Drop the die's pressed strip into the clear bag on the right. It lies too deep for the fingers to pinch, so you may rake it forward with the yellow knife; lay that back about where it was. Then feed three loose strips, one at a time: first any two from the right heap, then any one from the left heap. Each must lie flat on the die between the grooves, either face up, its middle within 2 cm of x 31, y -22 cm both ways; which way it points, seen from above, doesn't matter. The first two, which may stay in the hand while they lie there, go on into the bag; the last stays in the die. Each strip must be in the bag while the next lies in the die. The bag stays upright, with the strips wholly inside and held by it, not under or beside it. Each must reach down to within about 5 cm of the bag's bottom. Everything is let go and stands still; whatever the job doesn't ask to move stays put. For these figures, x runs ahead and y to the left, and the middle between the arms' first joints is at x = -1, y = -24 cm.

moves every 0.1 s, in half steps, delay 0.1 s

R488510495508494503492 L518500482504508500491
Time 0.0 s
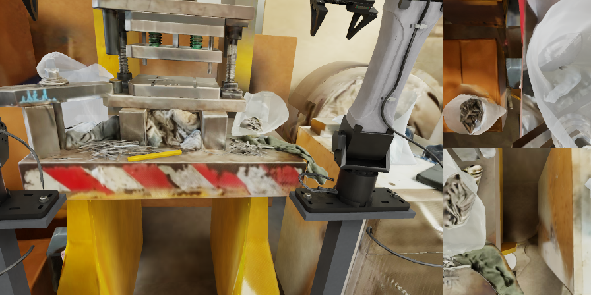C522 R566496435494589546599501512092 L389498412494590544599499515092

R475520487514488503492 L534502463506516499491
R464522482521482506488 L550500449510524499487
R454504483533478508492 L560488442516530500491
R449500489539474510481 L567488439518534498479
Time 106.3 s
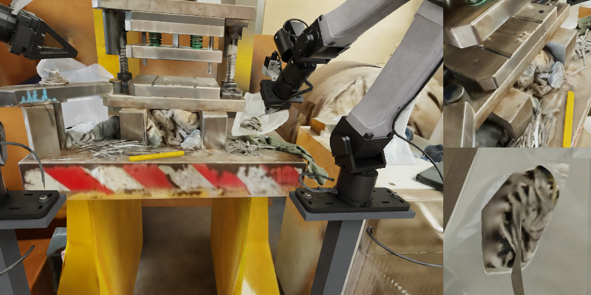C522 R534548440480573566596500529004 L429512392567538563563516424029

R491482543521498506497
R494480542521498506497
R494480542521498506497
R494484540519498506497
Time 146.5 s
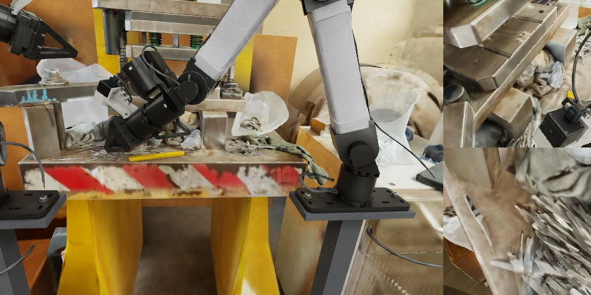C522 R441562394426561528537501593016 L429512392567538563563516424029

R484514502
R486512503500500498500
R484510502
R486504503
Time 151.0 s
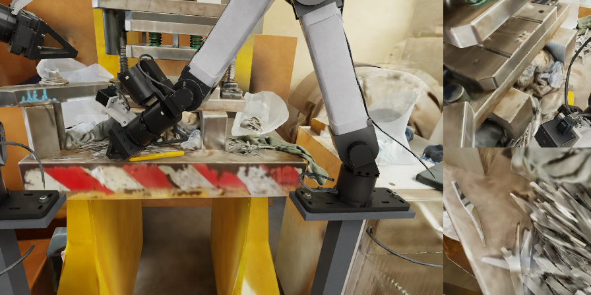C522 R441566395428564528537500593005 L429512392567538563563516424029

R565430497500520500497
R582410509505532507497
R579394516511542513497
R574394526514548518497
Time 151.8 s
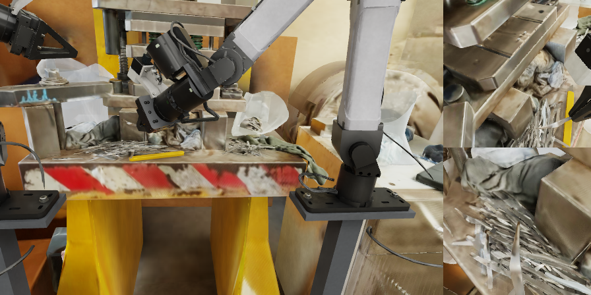C522 R458549396434557549559499581005 L429512392567538563563516424029

R563404533516554518497
R563404535516554518497
R560406537516554518497
R558412540516554518497
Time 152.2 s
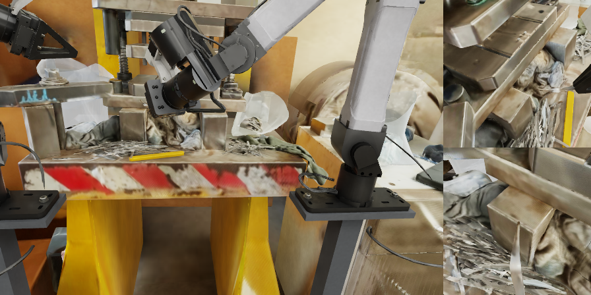C522 R465540399443549566575498566005 L429512392567538563563516424029

R556416544518554520497
R548426539516546518497
R539434530513536513497
R530440525511528513497
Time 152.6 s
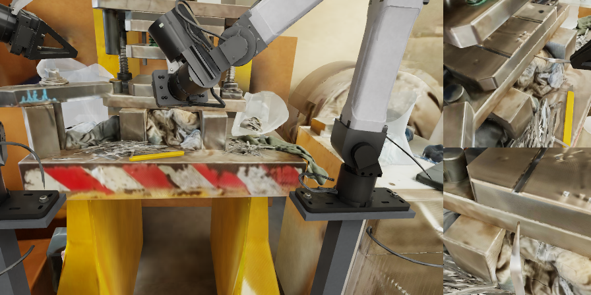C522 R472534405458541581588499547005 L429512392567538563563516424029

R526444523511526511497
R526450523511524509497
R526450523509524509497
R520456518507518507497
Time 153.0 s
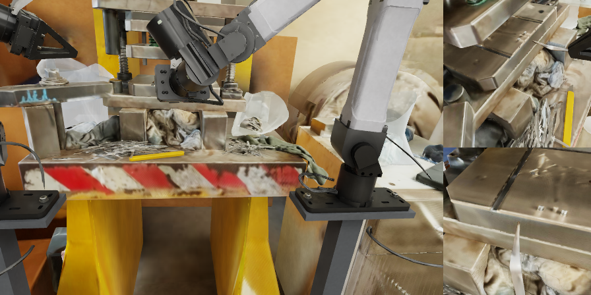C522 R473531407463537585592501539005 L429512392567538563563516424029

R517462514508514505497
R515466510506512503497
R515466510506510503497
R513468509506510503497
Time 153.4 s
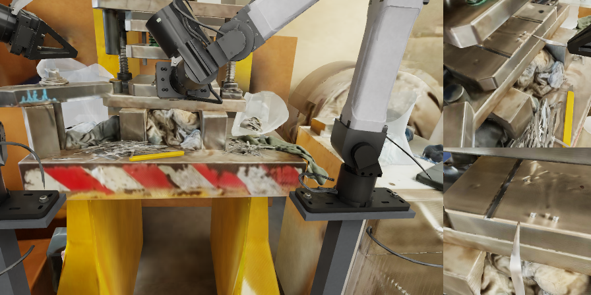C522 R474530408465535587593502537005 L429512392567538563563516424029

R513468509506510503497
R513468509506510503497
R511468507506508503497
R511468507504508502497
R511468507504508502497
R511468507504508502497
R511468507504508502497
R511468507506508503497
R511470507504508502497
R511474507504508502497
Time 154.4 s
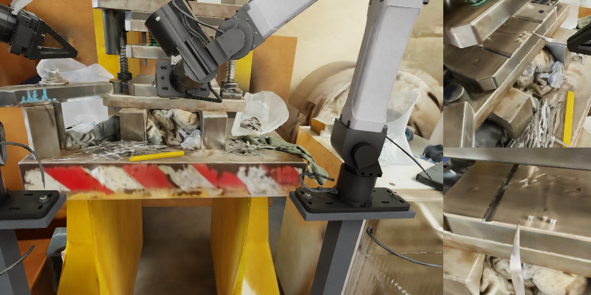C522 R474529408466535587593503536005 L429512392567538563563516424029

R512474505504506502497
R512474505504506502497
R512474505504506502497
R512474505504506502497
R510474505504506502497
R510474505504506502497
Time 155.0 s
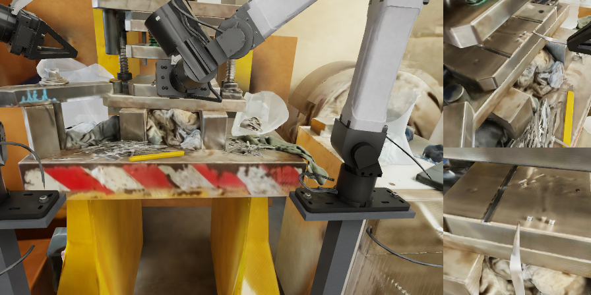C522 R474529408466535588594502535005 L429512392567538563563516424029

R510476505504504502497
R508478505
R508478505
R508478505
R508478505
R508478505
R508480503
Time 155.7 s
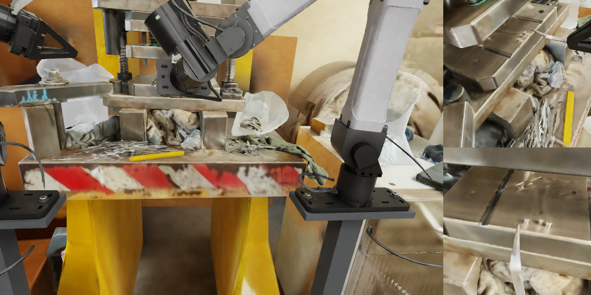C522 R475528408467534588594503534005 L429512392567538563563516424029

R504486502
R502492500
hold
hold
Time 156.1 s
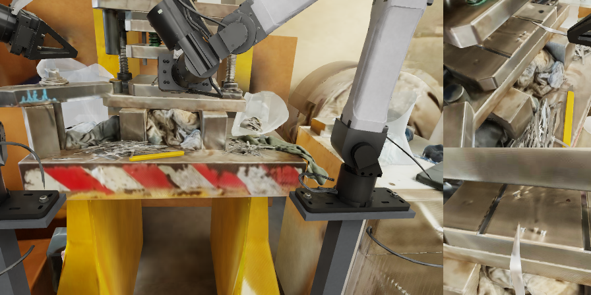C522 R475526409467533589594504533004 L429512392567538563563516424029

hold
hold
R494502523500506498497
R489508547500512498497
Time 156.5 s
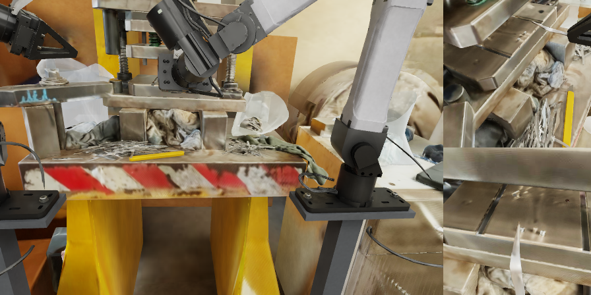C522 R476526409468533589594503533004 L429512392567538563563516424029

R487516563500518496497
R484532559499516492497
R486538541497510490497
R489534531497508490497
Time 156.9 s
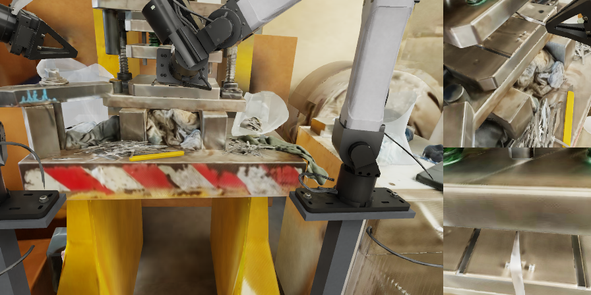C522 R475524418476532592597504523004 L429512392567538563563516424029

R491532527497508492497
R491536525497508490497
R496540520497506490497
R496540516497504490497
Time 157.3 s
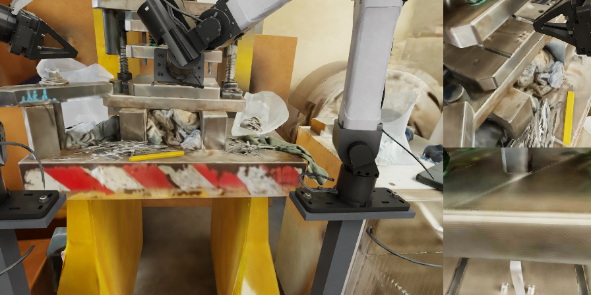C522 R474525423481532593598503519004 L429512392567538563563516424029

R496538516497504490497
R494538517497506492497
R494538517497506492497
R495536512497504492497
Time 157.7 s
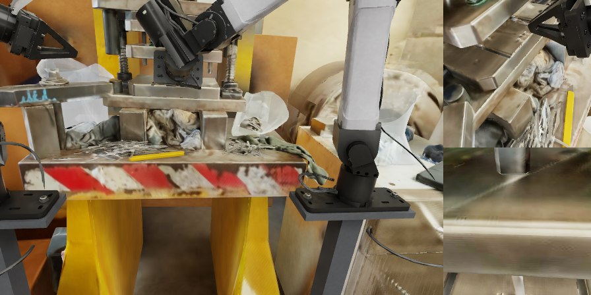C522 R474526425483533593599502517004 L429512392567538563563516424029

R497536506497502492497
R496532502499500494497
R496530498
R496530500
R496532500
R496532500
R496532498
R496532498
R496532500
R496532500
R496532500
R496532500
R496532500
R496532498
R496532500
R496532500
R494538499497500492497
R494544499497500488497
R492552497496500485497
